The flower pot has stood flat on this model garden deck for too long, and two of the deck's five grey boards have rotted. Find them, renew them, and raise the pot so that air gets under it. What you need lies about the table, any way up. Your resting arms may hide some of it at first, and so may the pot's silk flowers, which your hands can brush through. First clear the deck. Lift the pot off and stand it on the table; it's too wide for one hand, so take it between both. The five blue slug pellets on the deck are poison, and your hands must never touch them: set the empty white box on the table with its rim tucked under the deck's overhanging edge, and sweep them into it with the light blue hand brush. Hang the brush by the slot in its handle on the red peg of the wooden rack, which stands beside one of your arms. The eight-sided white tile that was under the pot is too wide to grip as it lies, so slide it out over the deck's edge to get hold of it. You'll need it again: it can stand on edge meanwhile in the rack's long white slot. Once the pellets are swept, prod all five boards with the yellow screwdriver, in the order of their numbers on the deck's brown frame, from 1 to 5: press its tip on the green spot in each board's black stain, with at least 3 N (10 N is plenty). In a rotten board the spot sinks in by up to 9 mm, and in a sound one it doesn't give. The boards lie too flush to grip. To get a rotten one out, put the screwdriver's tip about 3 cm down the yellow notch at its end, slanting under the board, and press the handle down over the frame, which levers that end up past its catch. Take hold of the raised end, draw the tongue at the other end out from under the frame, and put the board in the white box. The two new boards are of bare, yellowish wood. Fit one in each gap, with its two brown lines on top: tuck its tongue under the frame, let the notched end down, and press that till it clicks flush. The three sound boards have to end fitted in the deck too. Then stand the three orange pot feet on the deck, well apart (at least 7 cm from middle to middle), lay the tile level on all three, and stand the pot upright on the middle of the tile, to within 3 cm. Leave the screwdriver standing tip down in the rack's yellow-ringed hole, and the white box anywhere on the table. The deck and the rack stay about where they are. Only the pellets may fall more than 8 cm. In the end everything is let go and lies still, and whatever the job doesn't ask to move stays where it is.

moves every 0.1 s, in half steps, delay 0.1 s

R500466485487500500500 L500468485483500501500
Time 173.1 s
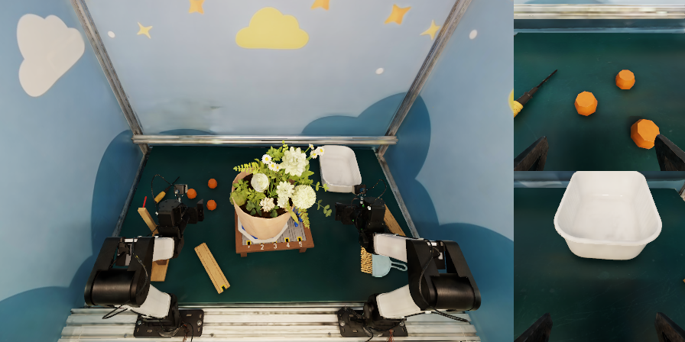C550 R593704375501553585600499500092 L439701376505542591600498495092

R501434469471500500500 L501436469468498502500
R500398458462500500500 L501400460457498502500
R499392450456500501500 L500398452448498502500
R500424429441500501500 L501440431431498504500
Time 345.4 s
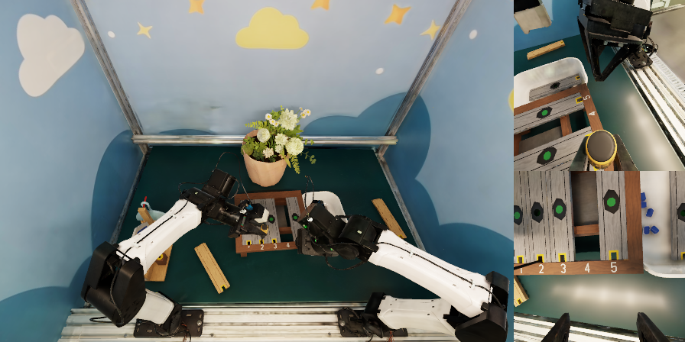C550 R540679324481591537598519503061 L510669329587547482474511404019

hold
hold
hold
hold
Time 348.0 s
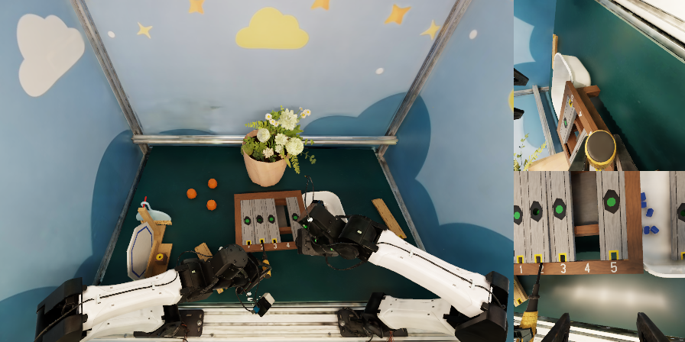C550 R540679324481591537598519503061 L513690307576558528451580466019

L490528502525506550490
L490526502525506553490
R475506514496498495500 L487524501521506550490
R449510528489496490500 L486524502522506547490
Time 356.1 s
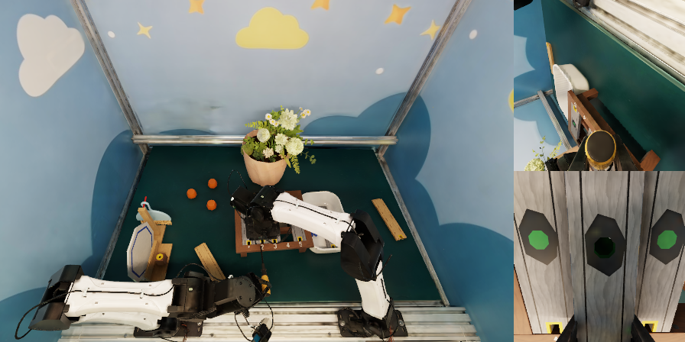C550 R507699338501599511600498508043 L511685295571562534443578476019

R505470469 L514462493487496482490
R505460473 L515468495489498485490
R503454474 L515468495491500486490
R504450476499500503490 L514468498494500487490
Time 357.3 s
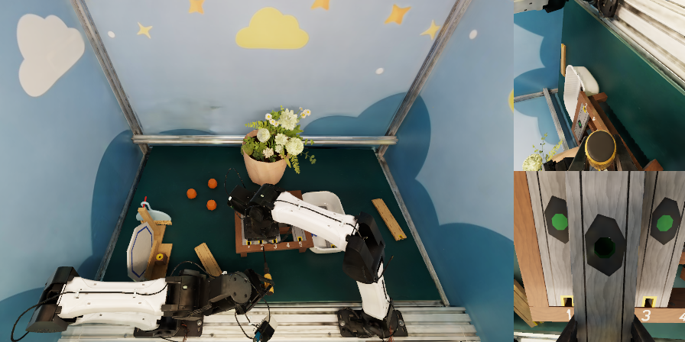C550 R506693335499599510600500510043 L513679294576557531451582469019

R516470486 L498504501
R516470486 L498504501
R513474490 L498504501
R510484493 L498506501
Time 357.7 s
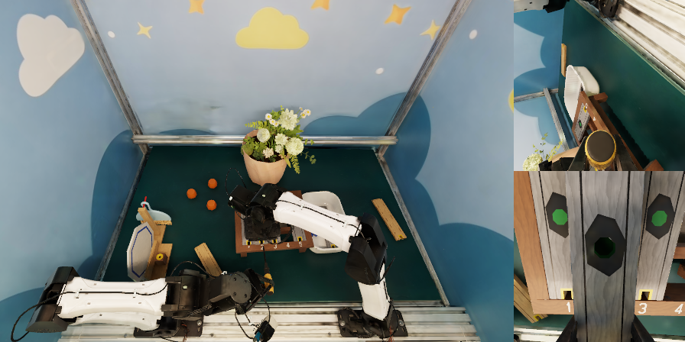C550 R507691334499599511600500510043 L513679294576557531451582469019

R508498498 L498504501
R503504501 L498504501
R501506502 L497506499
R501504502 L498506501
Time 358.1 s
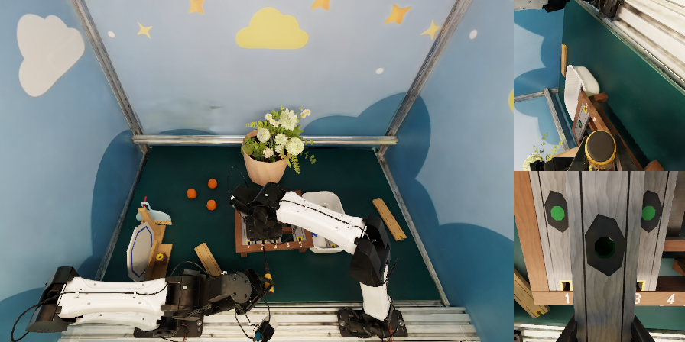C550 R508689333499599511600500508043 L513679294576557531452582469019

R499504503 L498506501
R498504501 L498504501
R498504501 L499504498
R498504501 L499504498
R498504501 L498504501
R498504501 L498504501
R498504501 L498504501
R498504501
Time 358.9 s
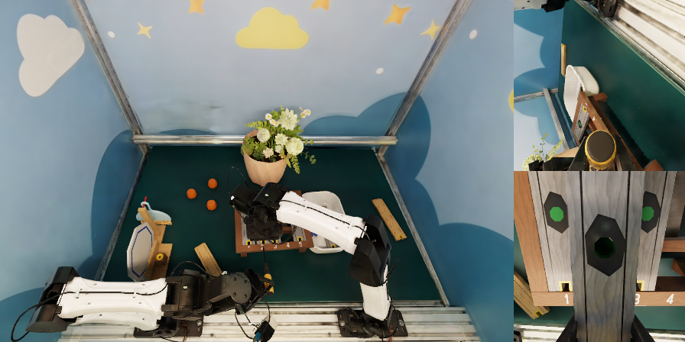C550 R508689333499599511600500508043 L513679294576557531451582469019

R498504501
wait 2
R529496504 L495494509496490500490
R557488509 L489488518491482500490
R583480512 L481482526487472500490
R568470513 L483478525488474499490
R566466513503498505490 L485470529488472497490
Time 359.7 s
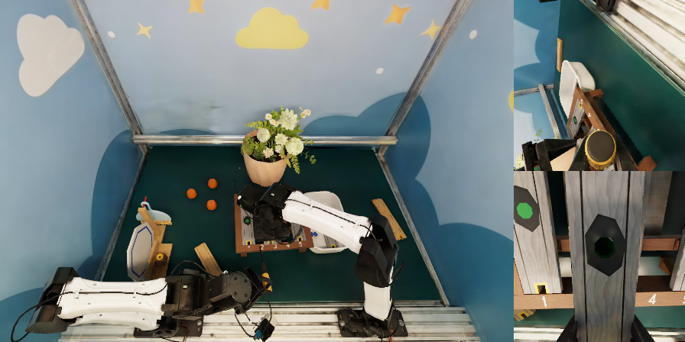C550 R514690333503600509600497508043 L512680295574559533451580465019

R573476510502496504490 L481468531485468496490
R588486505 L478466537485464496490
R569486505 L482470528488470497490
R566486509503496505490 L480474529488470497490
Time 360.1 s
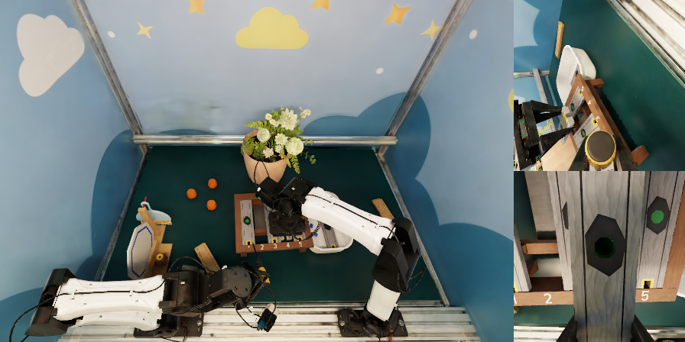C550 R527686336502599510600497506043 L510677299570560539458578454019

R570490507503494505490 L477476531486468498490
R584494505502494504490 L474474534486464498490
R563492508503496505490 L480478527488470499490
R562492509503494505490 L480480527488470499490
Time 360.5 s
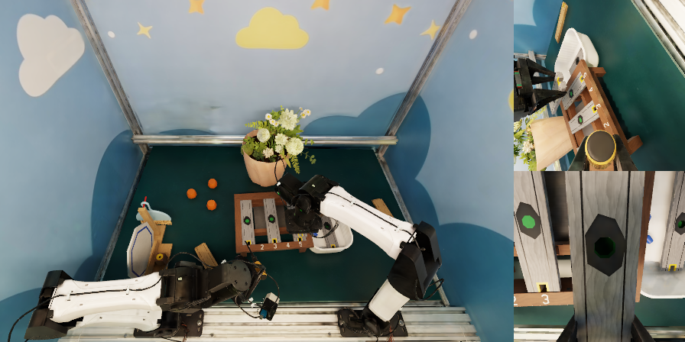C550 R540686338503599511600496506043 L507674303565562544466576445019

R565498507503492505490 L476482529488468499490
R580504507500492504490 L471478533488464497490
R562500504501494506490 L477478526489470496490
R558502506503494505490 L475480527489470496490
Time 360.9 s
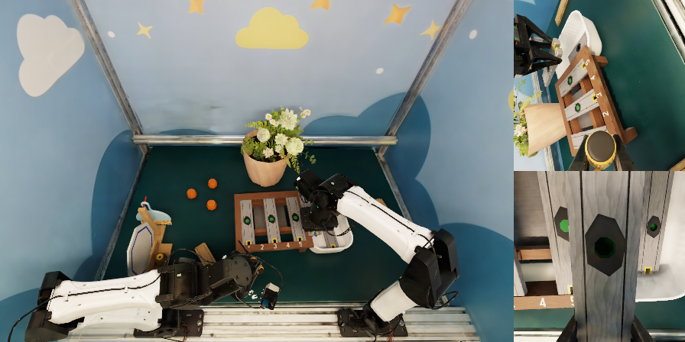C550 R552686340503599511600496505043 L504673306560564548474573437019

R560506505503492505490 L473482528490468498490
R573512506501492506490 L471480531489464496490
R558506506501494506490 L477482526492470497490
R549518506503492507490 L470482530491464495490
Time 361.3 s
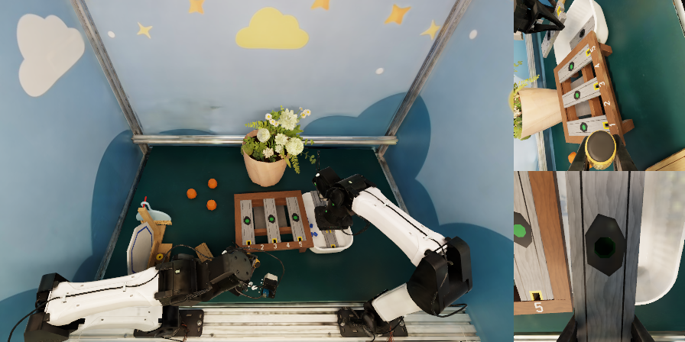C550 R563687341504599510600496504043 L501671309555565552483570431019

R546532505503490507490 L464482532489458494490
R540532501503492507490 L466480531491462495490
R529542504503494507490 L461478534490456493490
R508550507506492508490 L454480535490452493490
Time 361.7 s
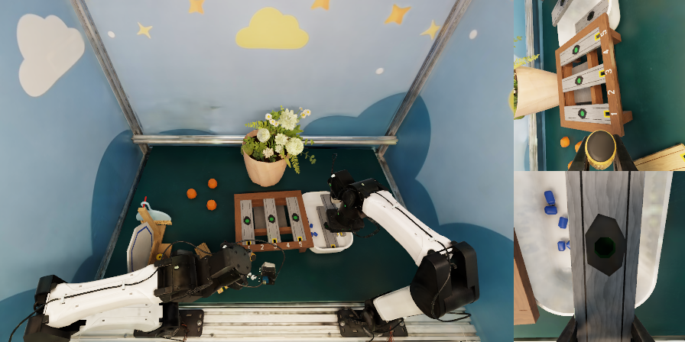C550 R572692341504600509600496505043 L498670312549567556494567426019

R496564506506492508490 L448480540489446492490
R494570507508494507490 L443480540489442490490
R492572511508496507490 L441480539490442489490
R491576513508498507490 L439480535490440489490
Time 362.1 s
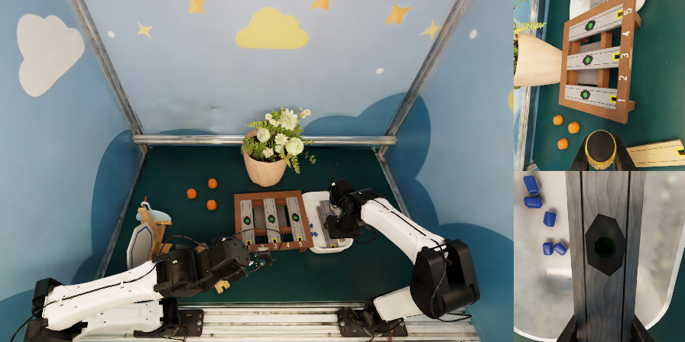C550 R574701340504600508600496508043 L493669317539568562513562423019

R490552516506498508490 L438480533493440490490
R492530515506498508490 L437478531495440489490
R492508515506498508514 L435478530497440488490
R493506508506498508514 L432478529499440489490
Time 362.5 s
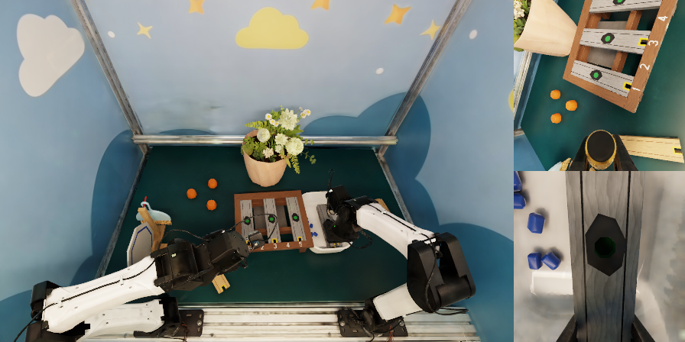C550 R573710341503599510600496508043 L485667322524570568540556428019

R496476500501500506513 L435480526500444491490
R496446495499500507500 L438480522500446491490
R496428497 L445482519501454493490
R496408497 L444480517504454494490
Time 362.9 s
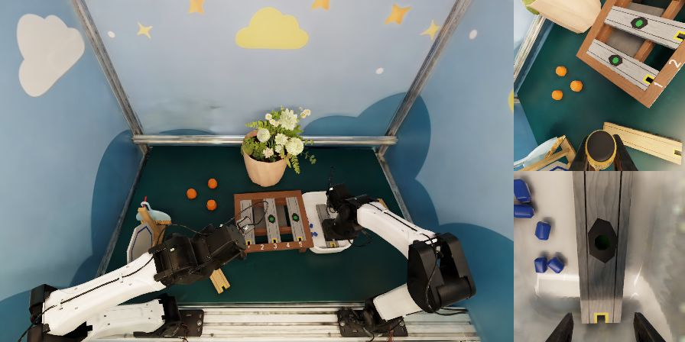C550 R573707343502599512600497508055 L477666326512570570560552439019

R499406489 L443480515506454493490
R502418481 L448480516506458495490
R477432473496492506500 L443478515506454495490
R450446468499486512500 L439476515508452494490
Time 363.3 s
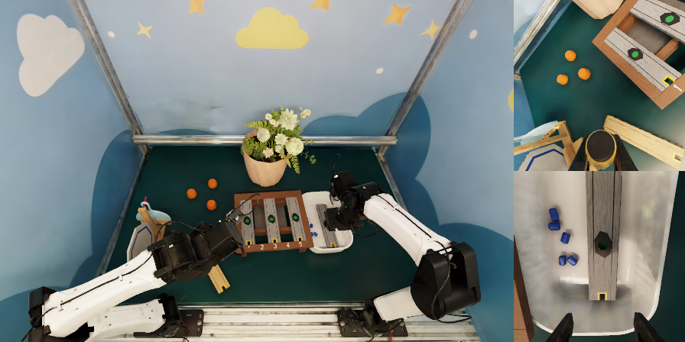C550 R572694346501599516600498508055 L472665327502570572573548451019

R451462470499486512500 L446478512507460497490
R435472473503484516500 L447478509507462497490
R426480479505484520500 L449478508510462498490
R410484478508482523500 L445476510510460498490
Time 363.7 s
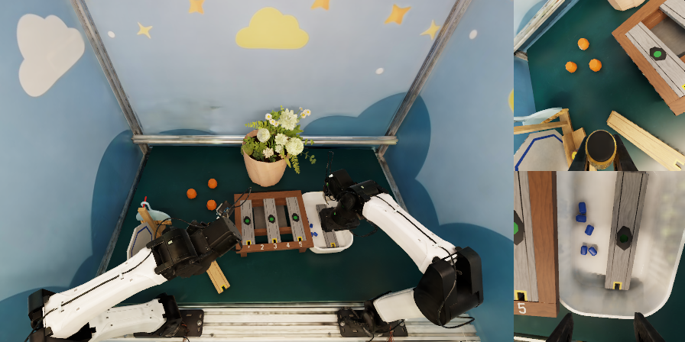C550 R564689342496599516598502517055 L466664329493569572582545465019

R429488485507488519500 L453478509509468500490
R429490489509488520500 L452478507509468500490
R424492489508486523500 L452478505511466499490
R408494483509482524500 L447476505511462499490
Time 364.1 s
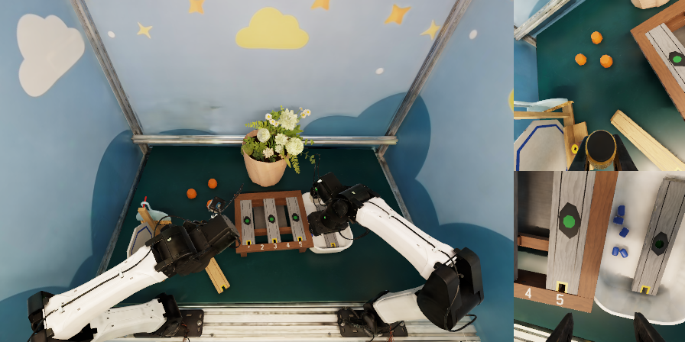C550 R554688340488598517596507526055 L462664330487568572588542476019

R428494487508486523500 L454476506510470502490
R427492490508488523505 L453476504512470501490
R421492491509486524505 L451476503512468501490
R404490488512482525500 L446476503513464500490
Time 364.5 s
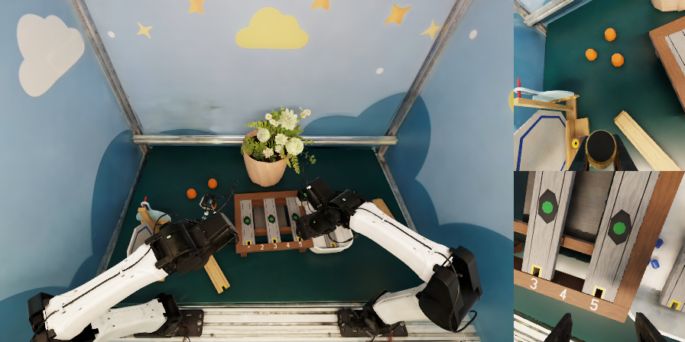C550 R542688338478595520592514537059 L458663330479567571592539491019

R422494490508486523500 L453476502512470503490
R423496492507486521500 L452476500512468503490
R420500493507484521500 L450476501512468503490
R404502488508480523500 L445474499514464502490
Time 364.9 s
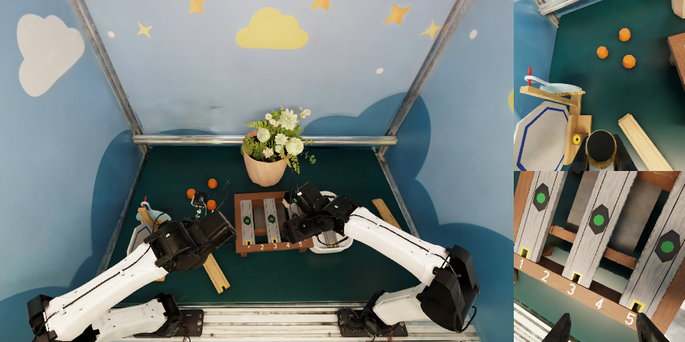C550 R531687336469592523587519545060 L454663331473565571593536503019

R422502490505484520500 L452476500512470503490
R421500493506484522500 L453474498513470505490
R417498492507484523500 L450474497515468504490
R402500488509478524500 L446474497515466504490
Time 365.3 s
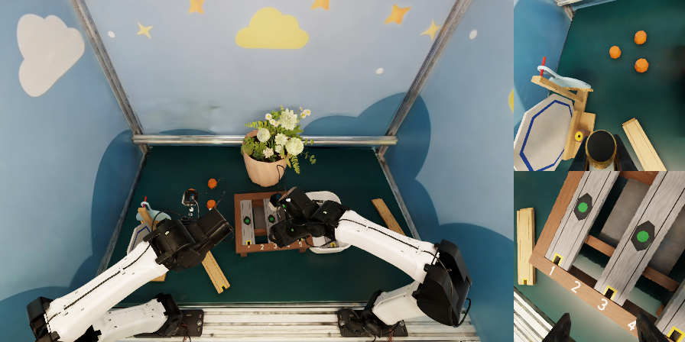C550 R520687334460589523581523554060 L449662331466564569593532517019

R421498491506484522500 L453474498513472505490
R419496492506482522500 L452476496514472507490
R413490492509482524500 L451476494516470506490
R397488488510478526500 L446476492518466505490
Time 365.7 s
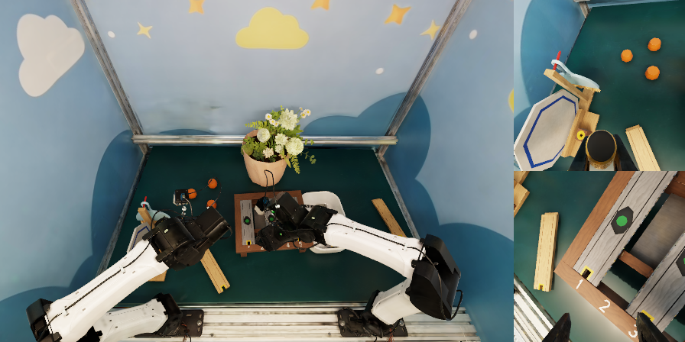C550 R507689332451585521573527563060 L445661331459562567591527532019

R414484491509480524500 L452478492513472509490
R411476498510480526500 L452480492513472509490
R402468499514478529500 L449480491513470509490
R389468494514476531500 L445482490515468508490
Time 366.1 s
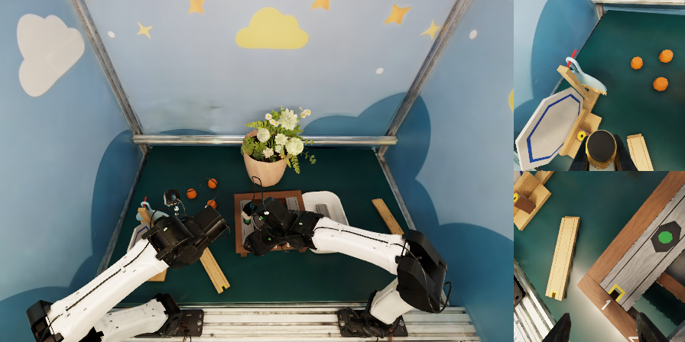C550 R497691330444581518566530569060 L441661331453559565587520545019

R408472492513478527500 L451482490512474512490
R439472497510484522500 L446486488516470510490
R462470504508490516500 L437492483520462510490
R472470506505494515500 L431496479523458511490
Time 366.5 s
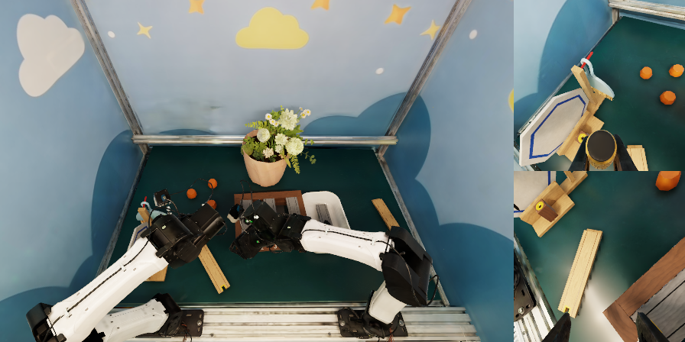C550 R487690329437576516557531576060 L437660331446556563581514557019

R476474505503494512500 L435496479523460511490
R478478504503496512500 L442492481521466512490
R479480503502496510500 L455488484515476513490
R484484503502496508500 L459486484513480514490
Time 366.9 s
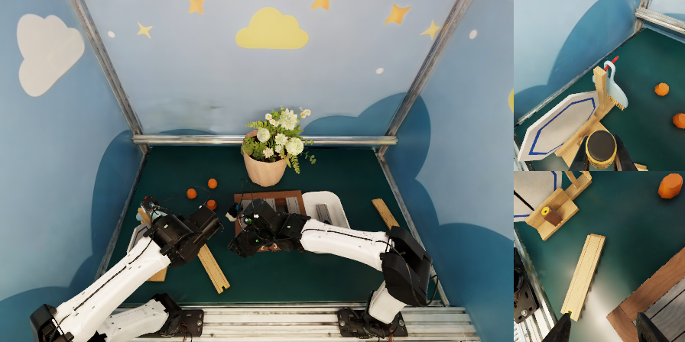C550 R485689329435574517556532577060 L430662329437552557569505572019

R487488501503496505500 L462486485511482515490
R494494501 L459490484509482515490
L458490482509482515490
L458488482509482515490
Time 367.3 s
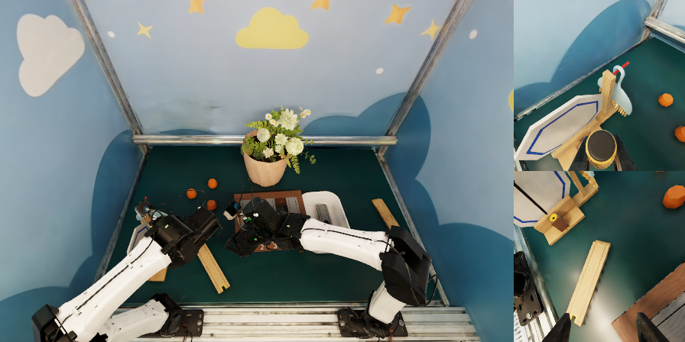C550 R483687329432572516553533578060 L428663329433550555564500577019

L464486484509484514490
L470484488505488515490
L474484488501492517490
L477484489500496518490
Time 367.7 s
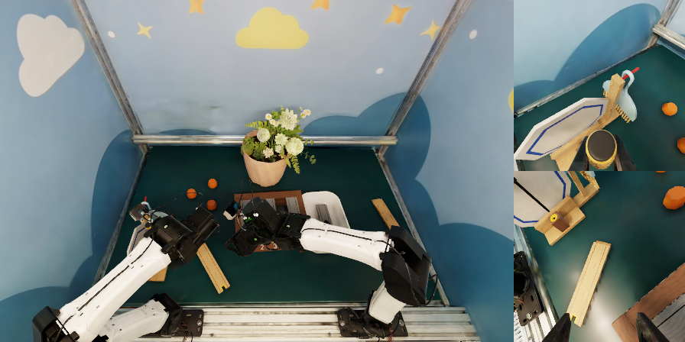C550 R483687329432572516553533578060 L425664328430548553557494582019

L479484488498496519490
L480484490495498518490
L480482490495498518490
L482486491495498518490
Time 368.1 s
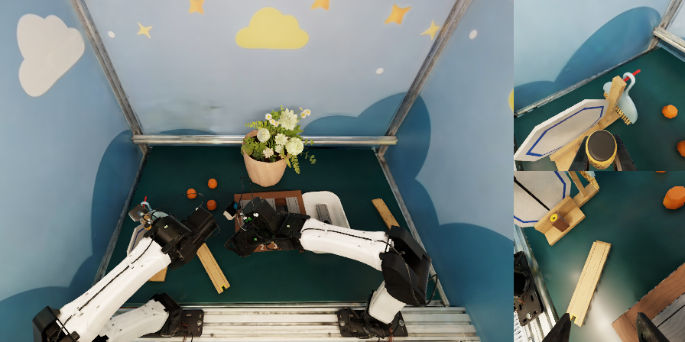C550 R483687329432572516553533578060 L425664328429547553557494582019

L487488491495498513490
L490494493495500509490
L496496495
hold
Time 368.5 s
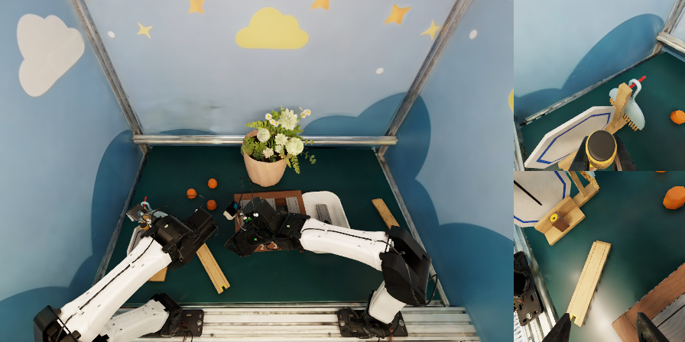C550 R483687329432572516553533578060 L423662326425543551556499583019

hold
hold
hold
hold
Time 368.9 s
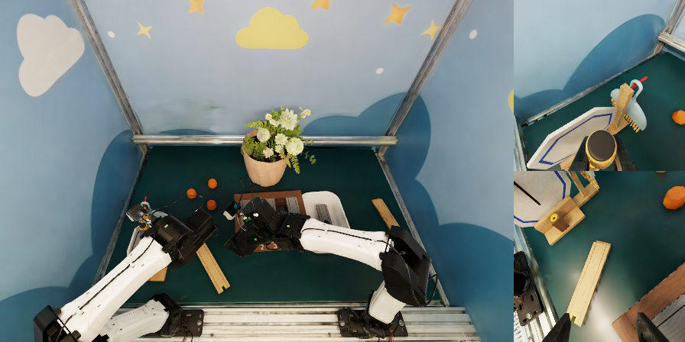C550 R483687329432572516553533578060 L422662326425543551556500583019

L497516499500498500490
L492532497502496499490
L494530496
L493530499503496496490
L496528502505496496490
L494532501505494496490
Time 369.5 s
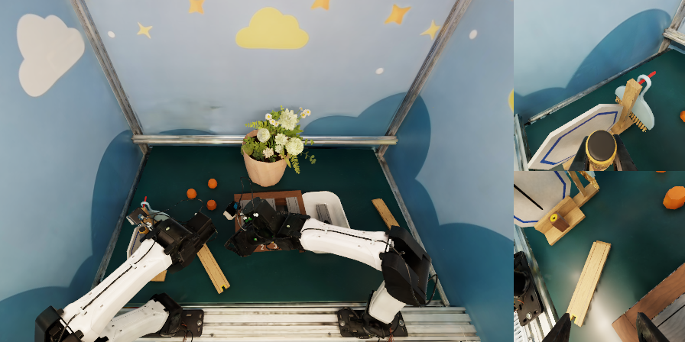C550 R483687329432572516553533578060 L421666325424542549555502584019

L498524501
L499520503505498496490
L499520503505498496490
L498524501
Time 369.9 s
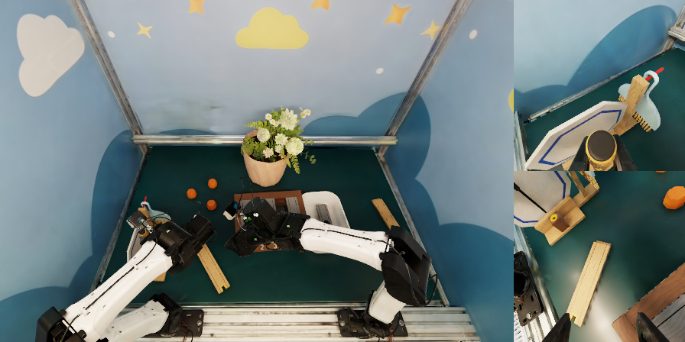C550 R483687329432572516553533578060 L420669325423542548553501585019

L498524501503496496490
L498524501
L499518503
L501514502
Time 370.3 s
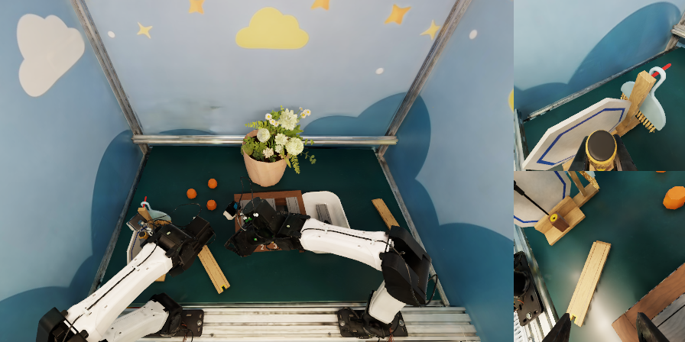C550 R483687329432572516553533578060 L419672324422542547552501585019

L502510504
L501508502
L501508502
L501508502
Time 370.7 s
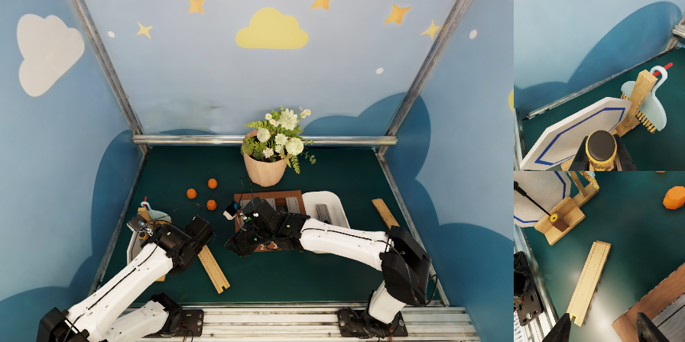C550 R483687329432572516553533578060 L419672324422542547552500586019

L503506501
L503504501
hold
hold
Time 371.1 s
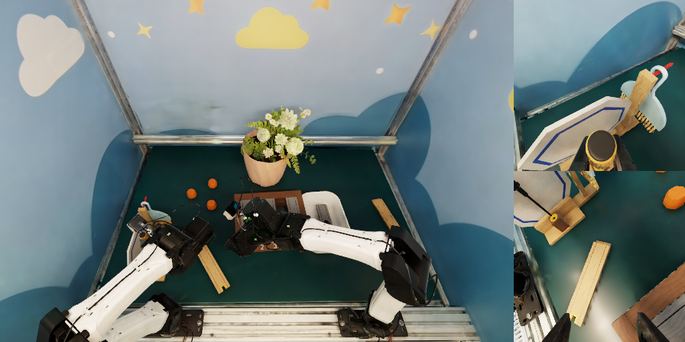C550 R483687329432572516553533578060 L419673324422542547551500586019

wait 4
L500506500
L499510498
L499514498
L499514498
L500516500
L500516500
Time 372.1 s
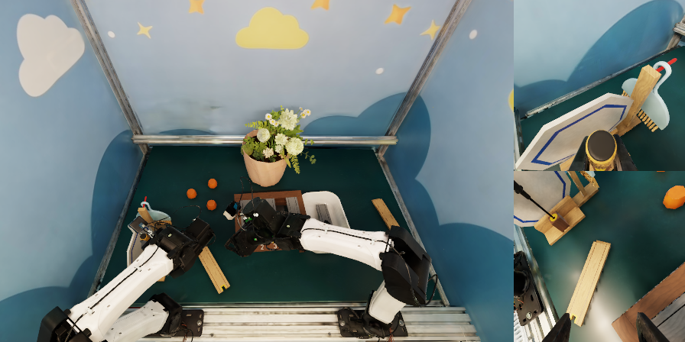C550 R483687329432572516553533578060 L419675324422542547551500586019

L500514500
L501514502
L501516502
L500514500
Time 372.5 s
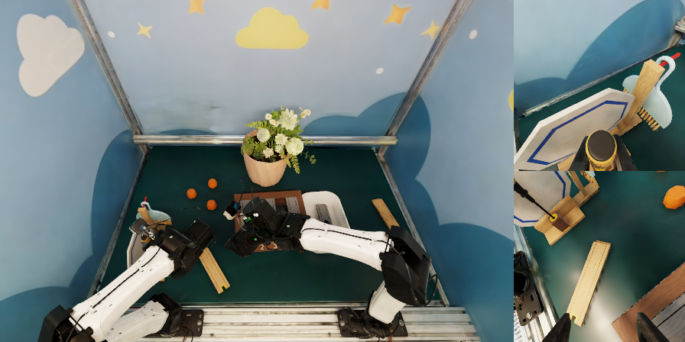C550 R483687329432572516553533578060 L419677324422542547551500586019

L500508500
hold
hold
hold
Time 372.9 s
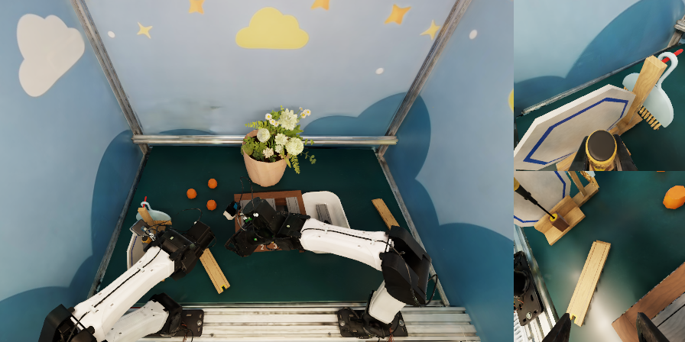C550 R483687329432572516553533578060 L419679324422542547551499586019

hold
R525500517504500498500 L500510500
R551498534507500497500 L500516500
R573498543511500495500 L500524500
R558488530510498498500 L500516500
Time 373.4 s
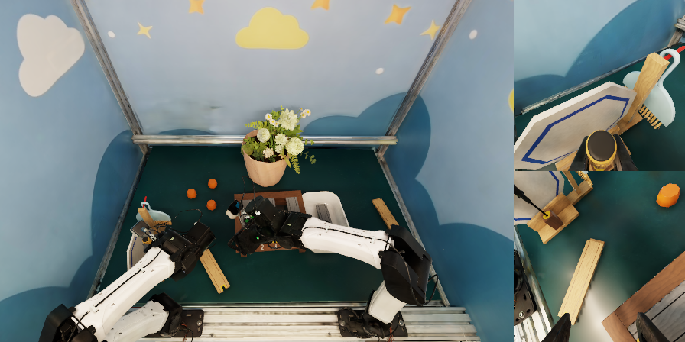C550 R487689333434573518555530578060 L419680324423543547551499586019

R553474524512494503500 L501518502
R555472523515492504500 L501518502
R569476530514492502500 L501524502
R551476525512494501500 L501518502
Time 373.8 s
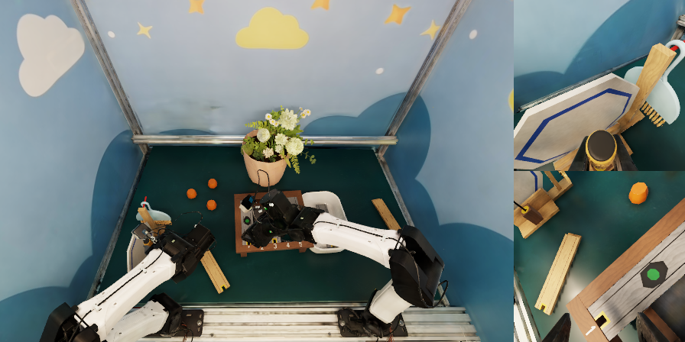C550 R497689339437574522557525579060 L419683324423543547551499586019

R549476524513492500500 L501510502500500500527
R554480521513490500500 L501502502500500500527
R568482528515490500500 L501502502500500500521
R554482521512492501500
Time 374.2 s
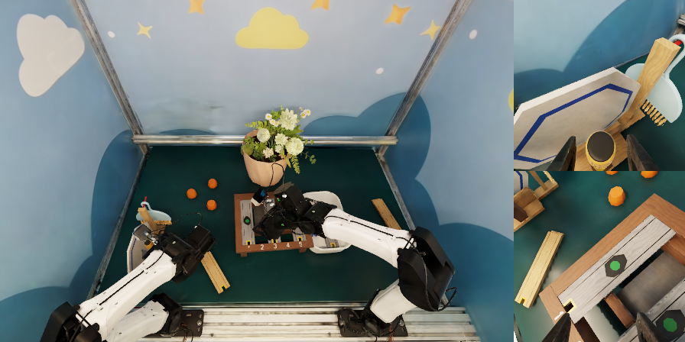C550 R505688344438574525557520580060 L419685324423543547551498586043

R551480520512492501500 L513494494498510501500
R551482518513490500500 L525488488498520501500
R565482525513490499500 L535482479499528503500
R551482518511492499500 L522484481498520501500
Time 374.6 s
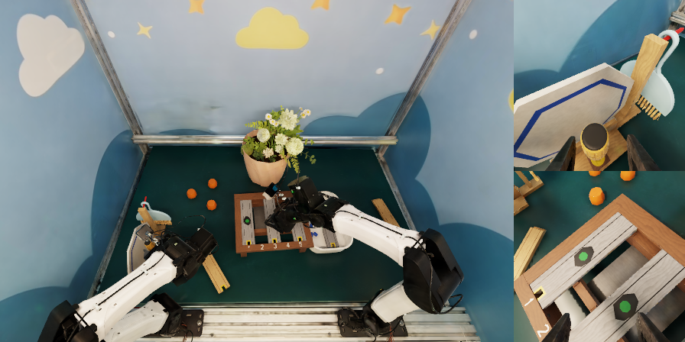C550 R516688352439574530557514581060 L422684324426543552557499582043

R548482517512490501500 L517482479498516501500
R551482518513488500500 L520482477497516499500
R563482526515488500500 L534480478496524497500
R550482517512492501500 L522480481498514496500
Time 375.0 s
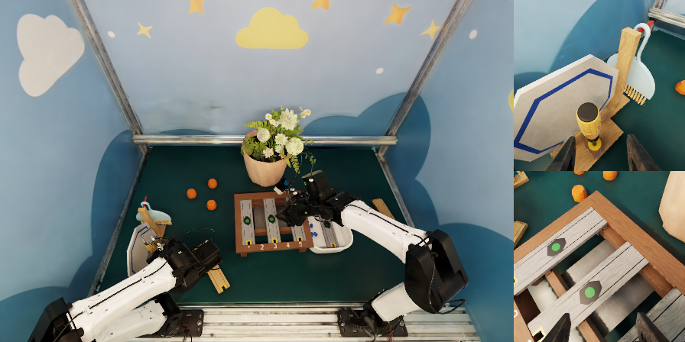C550 R526688359441574533557509582060 L427683322434543562568500573043

R546482514512490501500 L525494486492506488507
R547482516513488500500 L535508490485502483507
R560482525515488500500 L552520493479504479500
R546482518512492501500 L541516494483504483500
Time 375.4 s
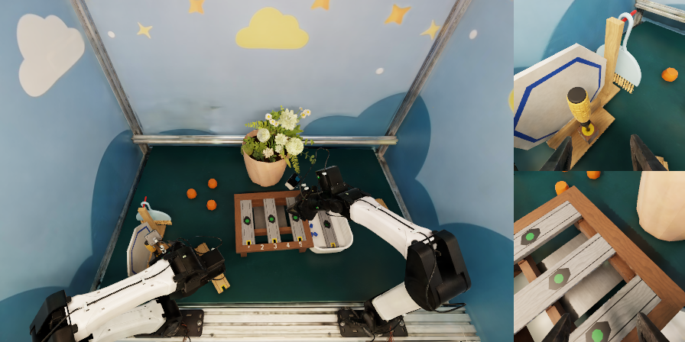C550 R536687364442573537557503582060 L431683320440548564573499569050

R517482503508490503500 L554524493481504478507
R491482491504488505500 L568528490477506473507
R485482487503490505500 L573526490479506474500
R486482489502492504500 L580530487475506474506
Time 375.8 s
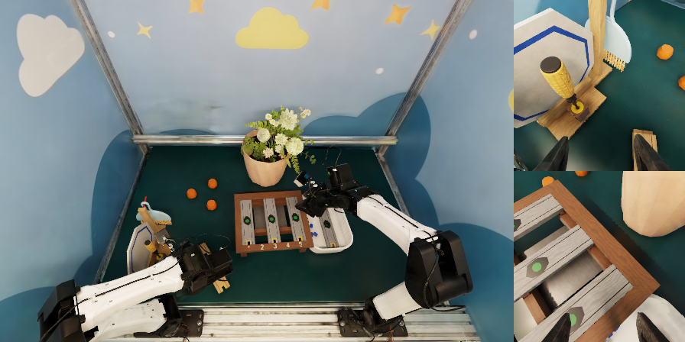C550 R542687367443572539557500582060 L439687319447560560575500566056

R487484491502492504500 L581534480472506473506
R488482493502494504500 L579530481474506472500
R492482497503496505500 L583530474473506471500
R496482500 L588530470471508471500
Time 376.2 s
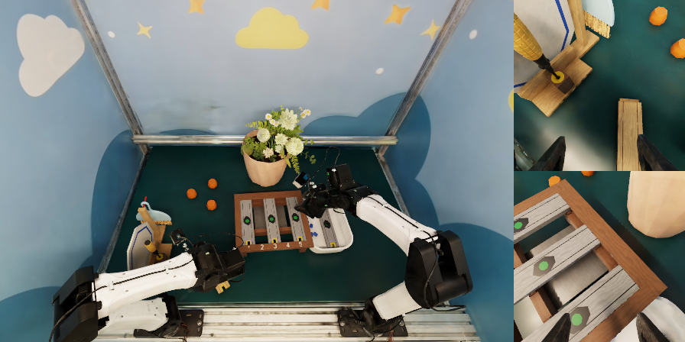C550 R541687366442572537554501584060 L450692317455572553577501563061

R498486501 L587528468472508473500
R499490503 L582528468473508475500
R502496504 L572524469475506479500
L563522470478506482500
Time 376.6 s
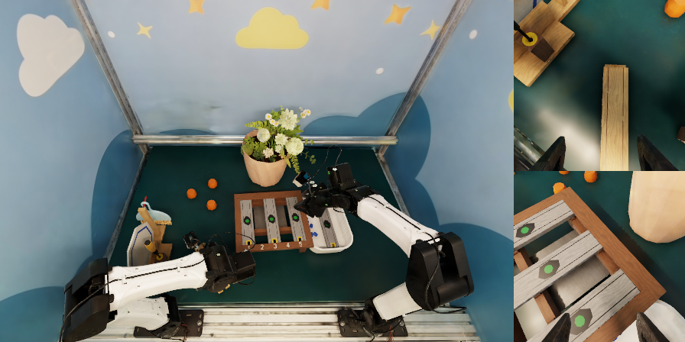C550 R540685366440571537554501584060 L461697313465582545580501560061

L556516474480506485500
L544510482485504487500
L533510489491502491500
L522512494494502492500
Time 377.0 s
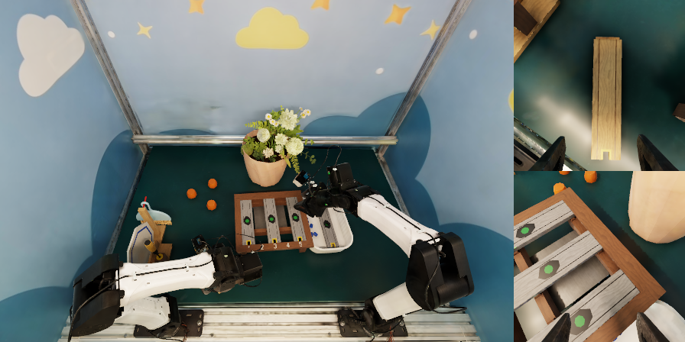C550 R540685366440571537554501584060 L467701310471588539581501558061

L516514497496502495500
L511518495496504497500
L505522496
L502524495
